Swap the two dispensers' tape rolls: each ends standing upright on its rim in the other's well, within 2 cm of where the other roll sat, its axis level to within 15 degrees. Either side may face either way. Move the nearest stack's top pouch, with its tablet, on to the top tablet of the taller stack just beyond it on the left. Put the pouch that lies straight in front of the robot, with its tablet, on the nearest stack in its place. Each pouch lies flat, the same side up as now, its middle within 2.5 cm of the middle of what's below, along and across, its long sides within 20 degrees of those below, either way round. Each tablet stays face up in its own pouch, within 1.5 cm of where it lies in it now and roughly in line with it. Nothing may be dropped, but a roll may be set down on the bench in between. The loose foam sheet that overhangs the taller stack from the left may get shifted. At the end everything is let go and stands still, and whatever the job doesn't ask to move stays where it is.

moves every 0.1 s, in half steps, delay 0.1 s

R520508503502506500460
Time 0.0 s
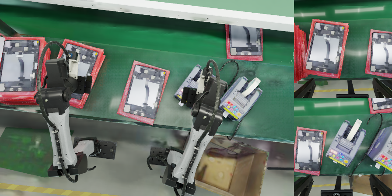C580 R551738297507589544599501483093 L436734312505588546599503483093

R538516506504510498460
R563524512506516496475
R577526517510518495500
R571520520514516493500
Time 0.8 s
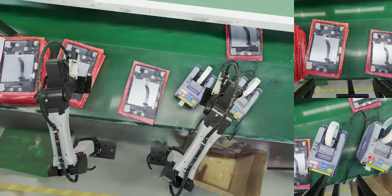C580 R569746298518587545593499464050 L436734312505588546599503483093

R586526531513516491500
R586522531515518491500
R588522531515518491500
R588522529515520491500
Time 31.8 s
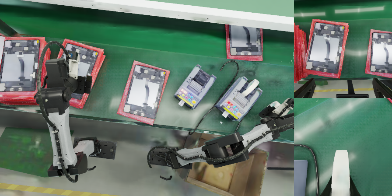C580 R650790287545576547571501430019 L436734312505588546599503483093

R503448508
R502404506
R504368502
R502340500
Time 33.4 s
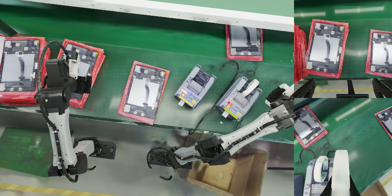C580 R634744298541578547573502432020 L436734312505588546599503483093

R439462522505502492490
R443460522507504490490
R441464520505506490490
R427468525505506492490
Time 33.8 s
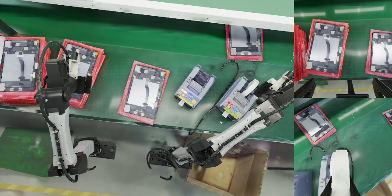C580 R623744303540578547574502433020 L436734312505588546599503483093

R443462522505504490490
R445462520507504490490
R443466518507506490490
R429470521505506492490
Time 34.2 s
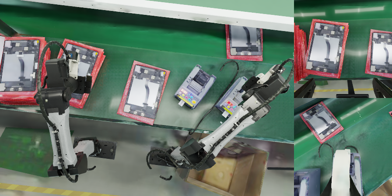C580 R612743309540578547575501434020 L436734312505588546599503483093

R443466518507504492490
R445464518507506492490
R445468516507508492490
R433472520505508492490
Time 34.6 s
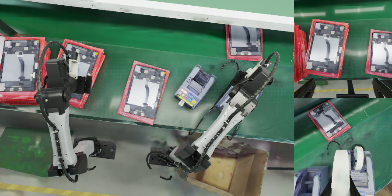C580 R601743314540578548576501436020 L436734312505588546599503483093

R445470516505504492490
R449468513507506492490
R447470511508508494490
R435474516506508494490
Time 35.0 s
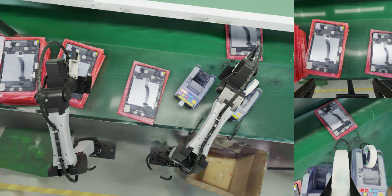C580 R590743319539578549578500437020 L436734312505588546599503483093

R447472513506506494490
R448474509506508494490
R448474507506510496490
R462474500506510496490
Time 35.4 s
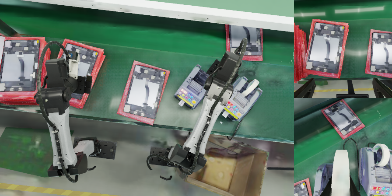C580 R579742325539577550579500438020 L436734312505588546599503483093

R462478500506508496490
R476480498506510494490
R480490497504510494490
R478502497504506494490
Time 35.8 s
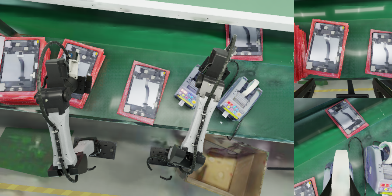C580 R572742328540577550578500438020 L436734312505588546599503483093

R490520493504506496490
R499528492506508496490
R507532492510508493490
R508534497513506491490
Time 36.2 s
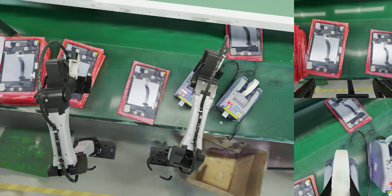C580 R569752327539580546578498437020 L436734312505588546599503483093

R508512499515504491490
R508506505517504491490
R509500509517504491490
R508506505515504491490
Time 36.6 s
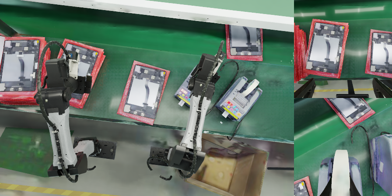C580 R569761326539580545578497437020 L436734312505588546599503483093

R508496503514504493490
R508492503514504493490
R508486503514504493490
R506490502514504493490
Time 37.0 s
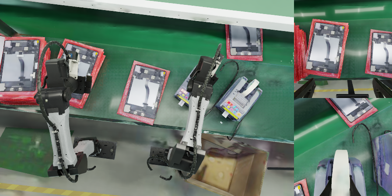C580 R569767327540579546578498437020 L436734312505588546599503483093

R506488500512504493490
R506486500512504493490
R506482502512504493490
R506484502512504493490
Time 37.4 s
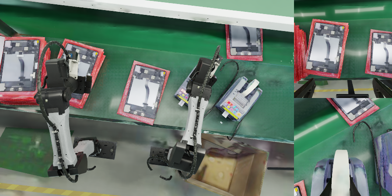C580 R569770327540579547577498437020 L436734312505588546599503483093

R506486500512504493490
R506486500510504493490
R506484502508504494490
R508484501508504494490
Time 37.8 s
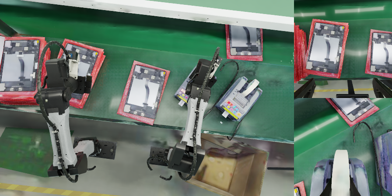C580 R569771326540578548577499437020 L436734312505588546599503483093

R508484501508504494490
R506486500506504496490
R506486500506504496490
R506486500506504496490
R506486500506504496490
R506486500506504496490
R506486500506504496490
R506486500506502496490
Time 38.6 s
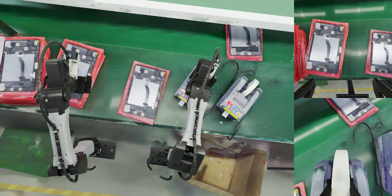C580 R569771327541578548577499436020 L436734312505588546599503483093

R506486500506502496490
R506486500504502496490
R506488500
R504488498
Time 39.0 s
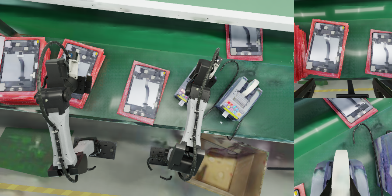C580 R569770327542576549577499436020 L436734312505588546599503483093

R502490498
R502490498
R502490498
R502490498
R502490498
R500490498
R500490498
R500490498
R500492498
R500492498
R500492498
R500494498
R500494498
R500494498
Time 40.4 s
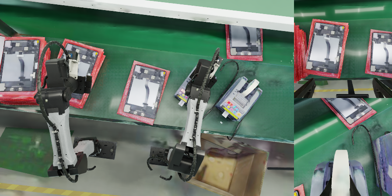C580 R570769327543576549576499435020 L436734312505588546599503483093

R500496498
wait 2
R500496498500500500526
R500496498500500500526
R500498500500500500521
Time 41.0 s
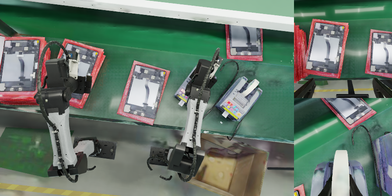C580 R570769327543575550576499435023 L436734312505588546599503483093

hold
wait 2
R494480492
R487460485
R471438478502498504506
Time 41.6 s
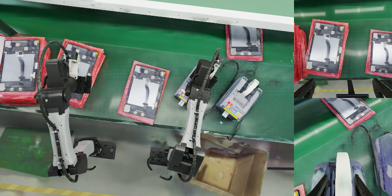C580 R570769327543575550576499435044 L436734312505588546599503483093

R456422473504498506506
R452432471503498508500
R436464474503496516500
R424494477504494524500
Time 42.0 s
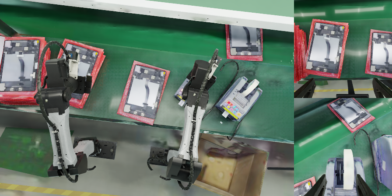C580 R563756324541573555578504437050 L436734312505588546599503483093

R413512479506492528500
R405526484506492534500
R403538488508490536500
R409540494508492536500
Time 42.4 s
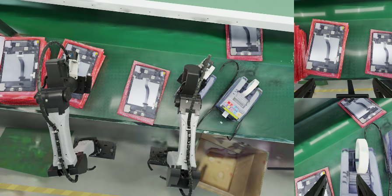C580 R552754322533573560579514440050 L436734312505588546599503483093

R410542500510490535500
R408536506514490537500
R410532510514490535500
R410530510514490537500
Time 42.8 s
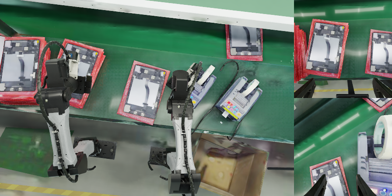C580 R538760320518575564579528445050 L436734312505588546599503483093

R409528512516490537500
R412528510516492535500
R410528508514490537500
R408526510516490539500
